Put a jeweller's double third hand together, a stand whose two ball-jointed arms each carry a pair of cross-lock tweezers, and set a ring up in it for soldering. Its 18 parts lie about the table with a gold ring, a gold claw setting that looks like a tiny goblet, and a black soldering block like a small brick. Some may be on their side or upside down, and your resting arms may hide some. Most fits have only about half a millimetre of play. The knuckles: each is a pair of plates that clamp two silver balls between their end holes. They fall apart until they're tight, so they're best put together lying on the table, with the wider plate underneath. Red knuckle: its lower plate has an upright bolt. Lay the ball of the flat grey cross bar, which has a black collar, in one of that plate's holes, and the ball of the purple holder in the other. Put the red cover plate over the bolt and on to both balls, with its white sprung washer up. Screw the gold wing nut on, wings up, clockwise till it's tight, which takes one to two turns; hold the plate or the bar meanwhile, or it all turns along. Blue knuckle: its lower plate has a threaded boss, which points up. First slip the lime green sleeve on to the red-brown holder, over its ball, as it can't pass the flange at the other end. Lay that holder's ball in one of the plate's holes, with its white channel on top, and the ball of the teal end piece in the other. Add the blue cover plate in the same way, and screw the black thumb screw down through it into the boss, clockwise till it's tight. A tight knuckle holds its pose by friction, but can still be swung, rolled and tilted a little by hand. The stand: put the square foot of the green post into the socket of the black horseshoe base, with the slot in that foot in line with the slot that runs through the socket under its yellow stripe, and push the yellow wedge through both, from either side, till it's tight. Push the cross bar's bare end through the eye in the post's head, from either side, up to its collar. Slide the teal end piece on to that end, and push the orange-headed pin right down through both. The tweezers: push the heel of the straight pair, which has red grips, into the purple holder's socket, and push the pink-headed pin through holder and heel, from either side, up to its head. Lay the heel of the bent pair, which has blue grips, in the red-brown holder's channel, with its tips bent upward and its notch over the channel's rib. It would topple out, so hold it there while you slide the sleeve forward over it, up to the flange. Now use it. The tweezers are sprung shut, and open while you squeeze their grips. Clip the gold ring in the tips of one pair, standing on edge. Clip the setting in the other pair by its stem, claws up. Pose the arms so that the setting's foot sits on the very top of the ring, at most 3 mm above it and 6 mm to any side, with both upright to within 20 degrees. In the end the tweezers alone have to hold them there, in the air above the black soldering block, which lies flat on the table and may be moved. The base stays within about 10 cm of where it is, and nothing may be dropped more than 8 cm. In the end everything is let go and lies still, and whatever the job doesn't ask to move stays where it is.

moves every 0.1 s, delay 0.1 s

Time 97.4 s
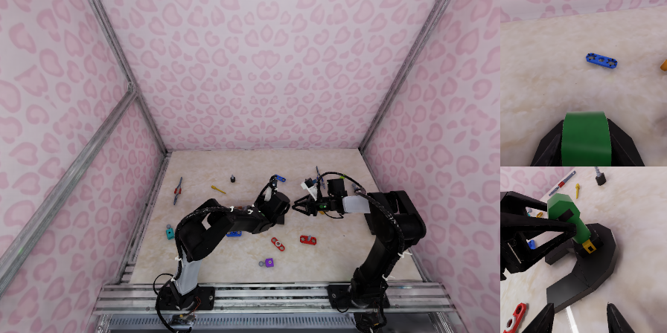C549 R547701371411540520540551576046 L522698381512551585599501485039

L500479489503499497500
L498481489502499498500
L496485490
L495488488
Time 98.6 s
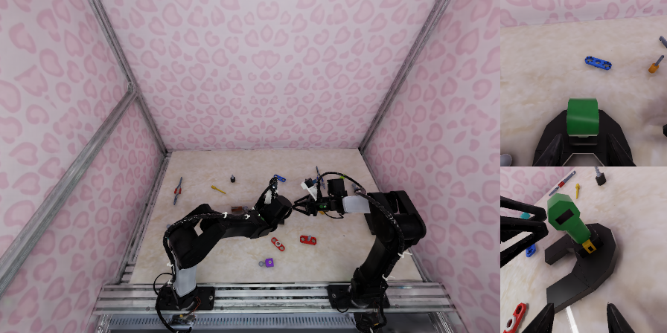C549 R547701371411540520540551576046 L522692375513549586599498486039

L497492496
L498493497
L499494499
L499498500
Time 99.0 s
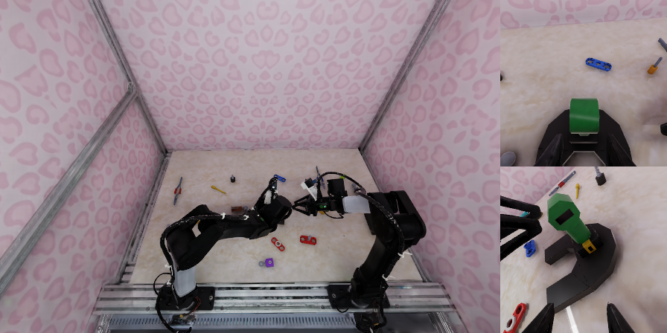C549 R547701371411540520540551576046 L522690374513549586599498486039

hold
hold
hold
L498486509499502507489
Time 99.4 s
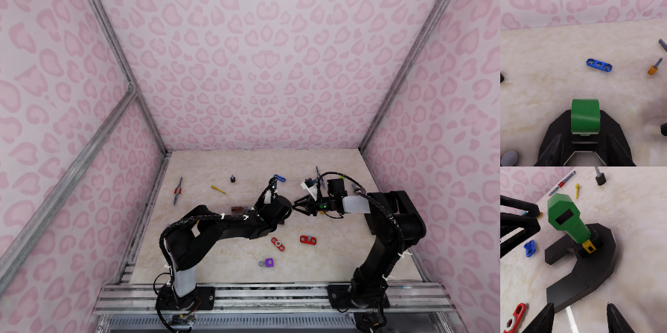C549 R547701371411540520540551576046 L521690374512549587599499487039

L496472518497504513489
L494465526496507519494
L491465531495510521500
L485480528493512525500
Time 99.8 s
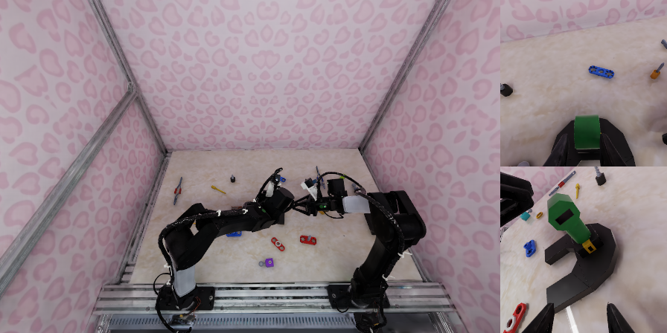C549 R547701371411540520540551576046 L521682379509551586598508484029

L484492524491514528500
L484498521489516529500
L485502522489516528500
L484508522487517528500
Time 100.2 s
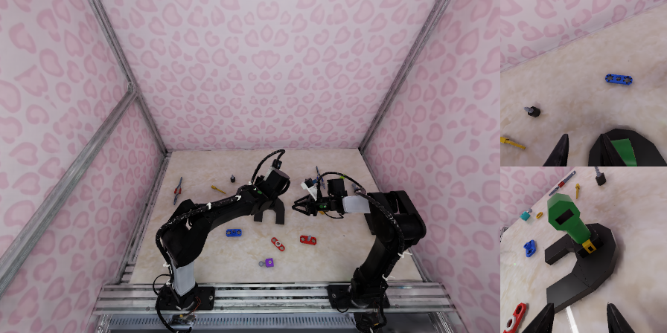C549 R547701371411540520540551576046 L516674387505556583593528475029

L482514522486517528500
L481515521485518527500
L481514520486519526500
L480514519485519525500
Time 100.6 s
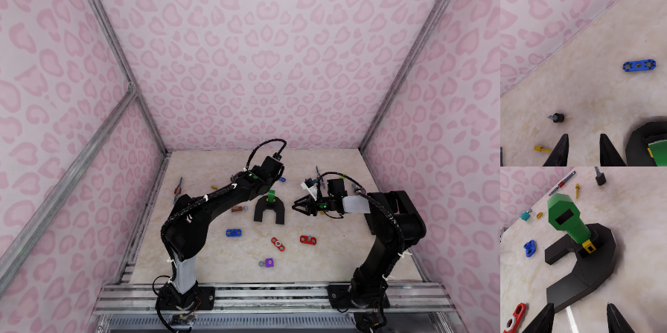C549 R547701371411540520540551576046 L509673395500564577579547461029

L479514518485520524500
L478515518484521523500
L476516517484521522500
L475517515483522521500
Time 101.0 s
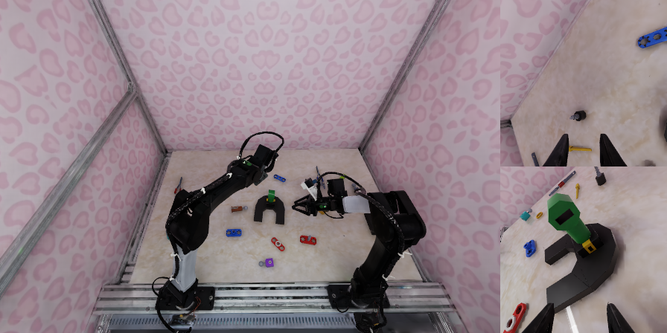C549 R547701371411540520540551576046 L501673401496572570561557445029

L474519513483522519500
L474520512482523518500
L473520511482523517500
L473521510481524516500
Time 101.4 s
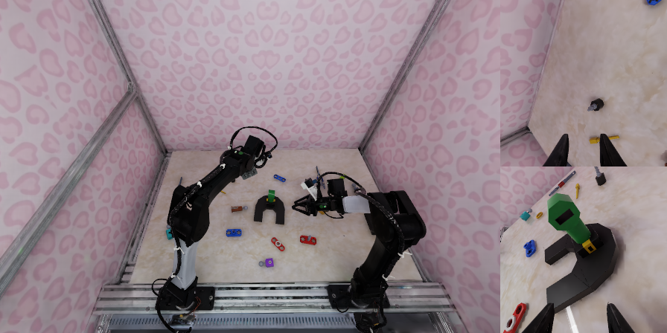C549 R547701371411540520540551576046 L492675406493579561540558429029

L472522507481525515500
L471524505480525513500
L470525503480526512500
L470525502480526510500
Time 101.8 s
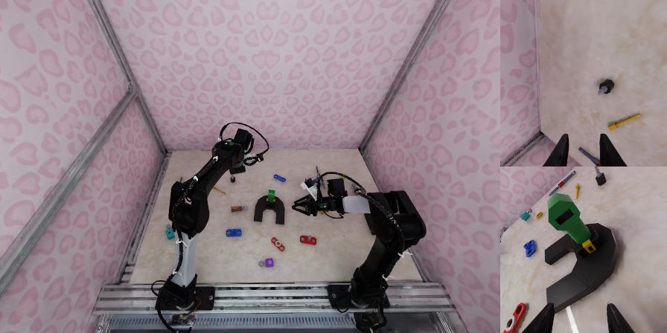C549 R547701371411540520540551576046 L481677409491586551517551416029

L470526501479527509500
L470528499479527507500
L470530496478527505500
L470534492478528504500
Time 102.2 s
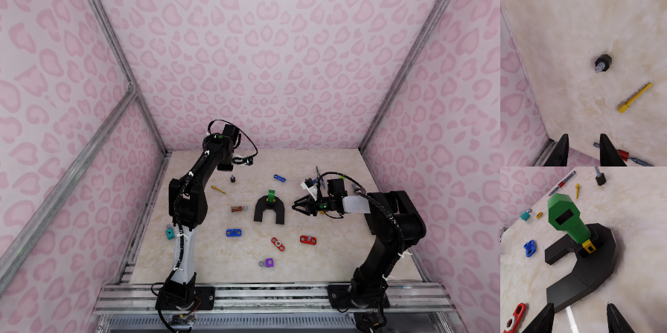C549 R547701371411540520540551576046 L470680411491592539494538408029

L471535490478528502500
L473538488477527500500
L477538487478525498500
L484534488481520496500
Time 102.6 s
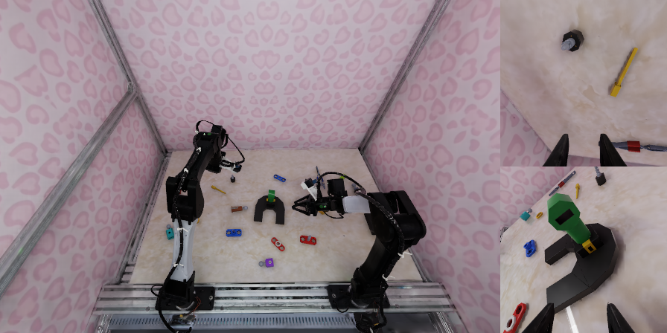C549 R547701371411540520540551576046 L459687411492597524472521406029

L491533486483516495500
L496530487486513495500
L499529488488510495500
L498528490488508495500
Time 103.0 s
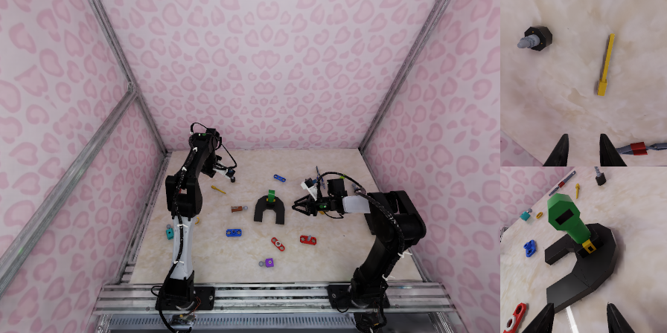C549 R547701371411540520540551576046 L454693409495599514459511409029

L498529489488506495500
L497530489488505495500
L498526491490504495500
L498523491490504495500
